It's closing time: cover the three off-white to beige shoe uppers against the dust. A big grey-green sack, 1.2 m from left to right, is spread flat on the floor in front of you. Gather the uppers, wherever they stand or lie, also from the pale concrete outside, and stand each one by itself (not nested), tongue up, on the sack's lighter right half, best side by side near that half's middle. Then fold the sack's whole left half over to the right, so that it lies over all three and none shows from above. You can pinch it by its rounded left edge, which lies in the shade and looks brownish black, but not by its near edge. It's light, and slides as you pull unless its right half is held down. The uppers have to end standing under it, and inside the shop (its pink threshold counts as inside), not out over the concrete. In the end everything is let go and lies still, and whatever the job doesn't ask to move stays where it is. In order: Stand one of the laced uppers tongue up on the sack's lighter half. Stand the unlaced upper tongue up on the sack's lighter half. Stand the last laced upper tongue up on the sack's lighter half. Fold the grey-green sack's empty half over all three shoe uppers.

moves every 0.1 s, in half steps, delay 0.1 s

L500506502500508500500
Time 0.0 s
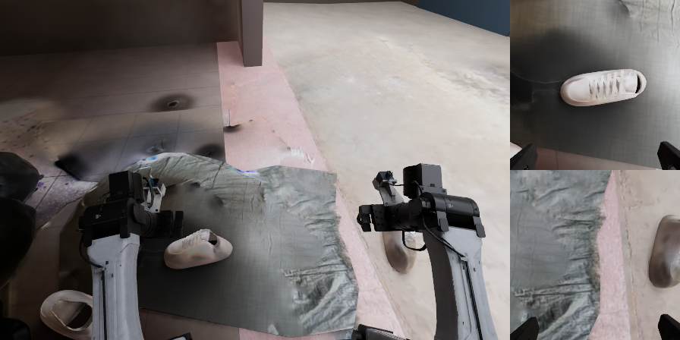C547 R582643334500588547600499504095 L434644329500589545600497504095

L499514504500516500500
L500532512502540500500
L500546520506560497500
L501556528507578497500
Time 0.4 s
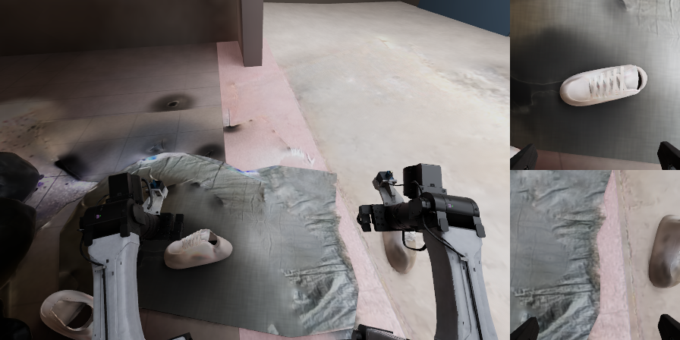C547 R582643334500588547600499504095 L433649329506590543600497492095

L506558533509590496500
L509558537513598495500
L513558534515602493500
L514556532515602493500
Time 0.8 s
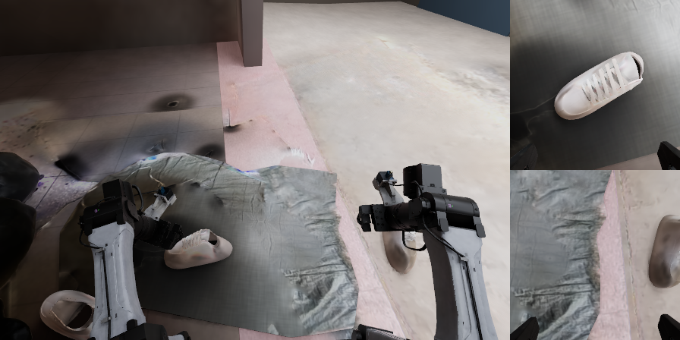C547 R582643334500588547600499504095 L431660334525590536588495453095

L515558528515602493500
L515556524515602491500
L512550520515600491500
L510538519517592491500
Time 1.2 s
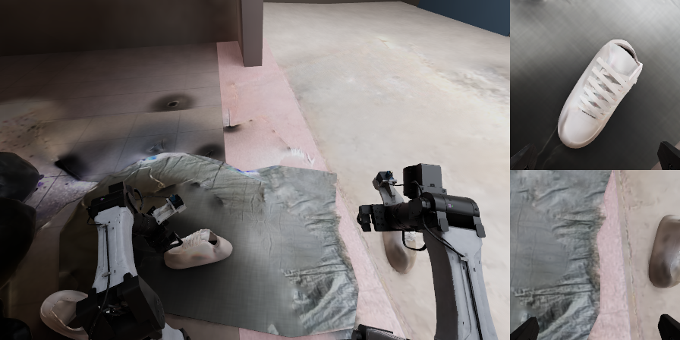C547 R582643334500588547600499504095 L431672339541588522556495418095

L512532512514582489500
L515518503510564490500
L516508497506548489500
L519496492504530489500
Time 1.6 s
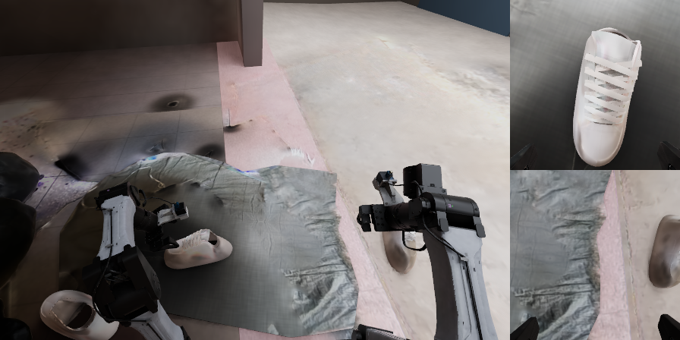C547 R582643334500588547600499504095 L430679342548587511525499403095

L517490491502516489500
L516488489498508488500
L517488491498504488500
L517488491496502489500
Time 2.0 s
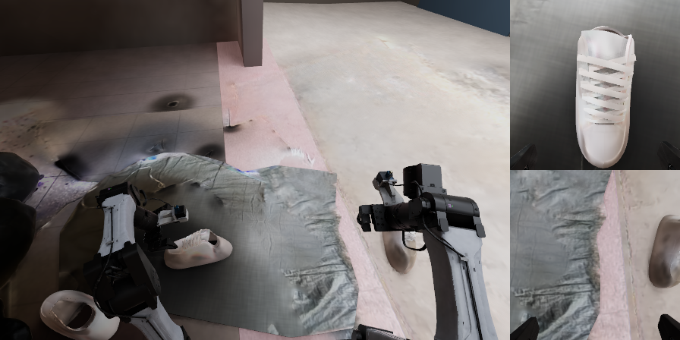C547 R582643334500588547600499504095 L430679342548587510519501402095

L517488493496502489500
L515490493496500491500
L511494496497500493500
L507498497
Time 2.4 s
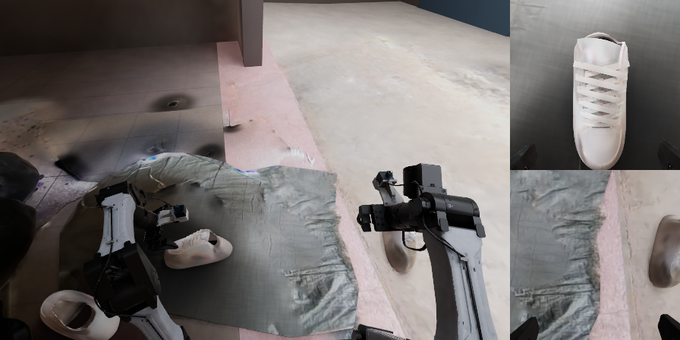C547 R582643334500588547600499504095 L432678341551585509518499402095

hold
hold
hold
hold
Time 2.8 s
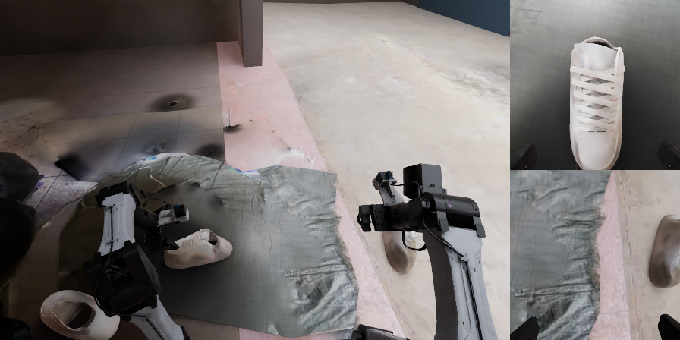C547 R582643334500588547600499504095 L432678341553585508518498402095

L507510503
L515520503502500500500
L529544505
L542564506
L543564512507498503500
L536552519511496506500
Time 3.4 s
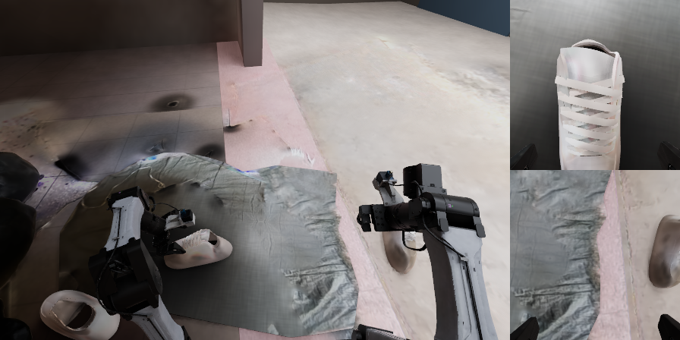C547 R582643334500588547600499504095 L439688340555583502516492402095

L527538523515494505500
L521532523515494505500
L516522519513494506500
L511514516511496504500
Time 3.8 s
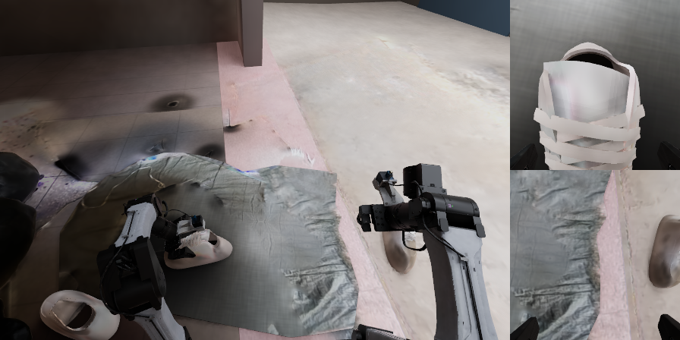C547 R582643334500588547600499504095 L443696341555584504516495401095

L505500513511496504500
L502494508509496504500
L500494502507496503500
L500492500505496503500
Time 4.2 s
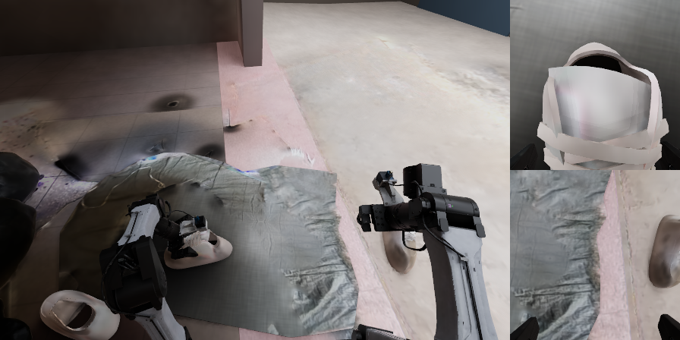C547 R582643334500588547600499504095 L444697343554584506517497401095

L502492500505496503500
L502492500505496503500
L502492500
L500496500
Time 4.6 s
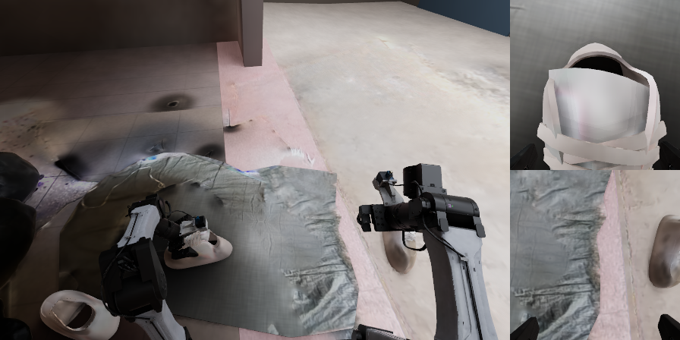C547 R582643334500588547600499504095 L444696343553584509518499402095

hold
hold
hold
hold
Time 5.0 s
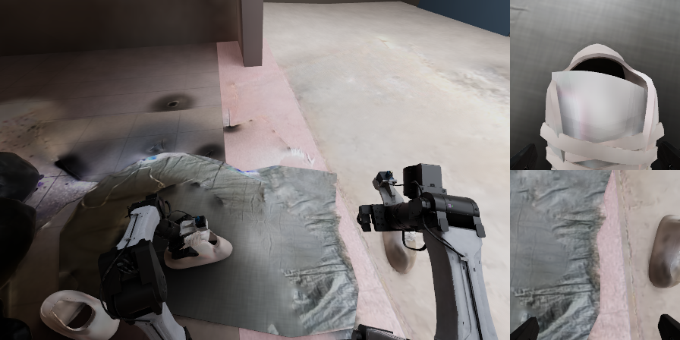C547 R582643334500588547600499504095 L444696343553584509519499402095

hold
L500500498500502500495
L500500500500502500495
L498500500500502500491
L498500500500500500491
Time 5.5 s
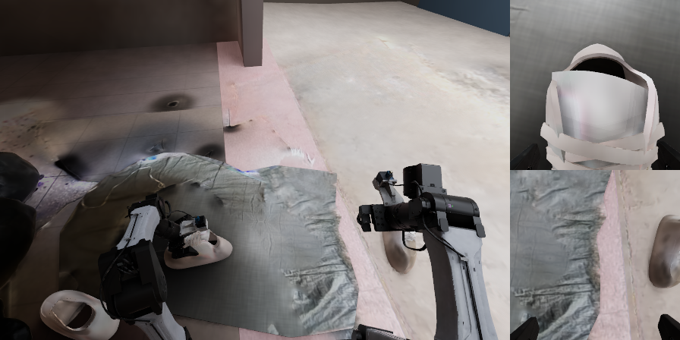C547 R582643334500588547600499504095 L444696343553584509519499402088

L500500500500500500491
L500500500500500500491
L500500500500500500491
L500500500500500500491
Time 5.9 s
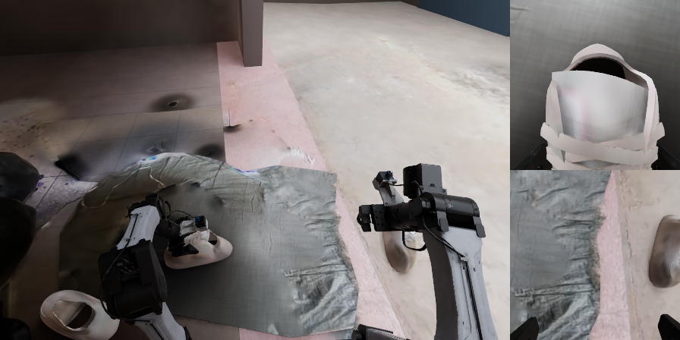C547 R582643334500588547600499504095 L444696342553584509519499402074

L498500500500500500491
L498500500500500500491
L498500502500500500491
L498500502500502500491
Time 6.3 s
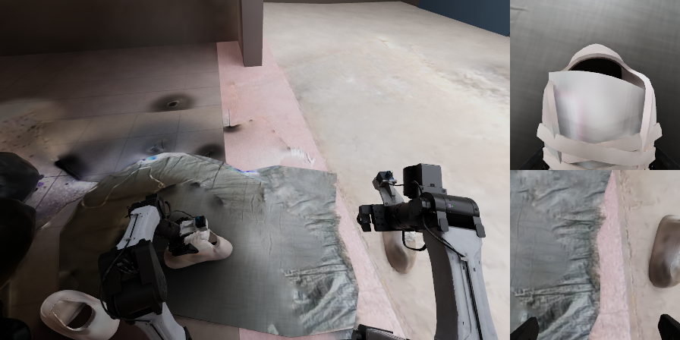C547 R582643334500588547600499504095 L444696342553584509519499402071

L498500502500502500495
L498500500500500500495
L500486502500500500495
L500474502500500500506
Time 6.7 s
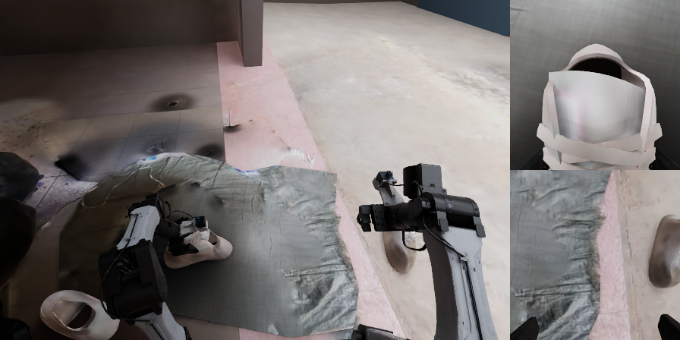C547 R582643334500588547600499504095 L444696342553584509518499402070

L509446504500494500500
L520424506500490500500
L556428514498470500500
L588436522498452498500
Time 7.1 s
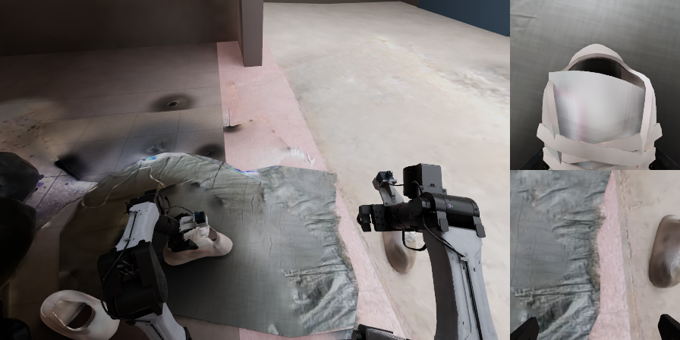C547 R582643334500588547600499504095 L446688345552585511521500402070

L614458531498434498500
L619480544497420496500
L613492560498410498500
L608492573502402498500
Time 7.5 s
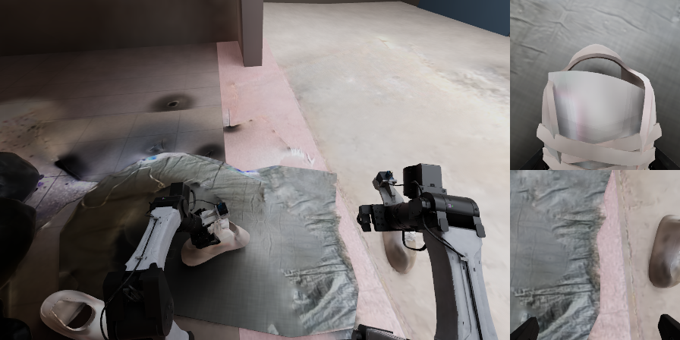C547 R582643334500588547600499504095 L468684345547586519544496410071

L606486584506398499500
L604480586510394498500
L602478588512396498500
L601478593512398498500
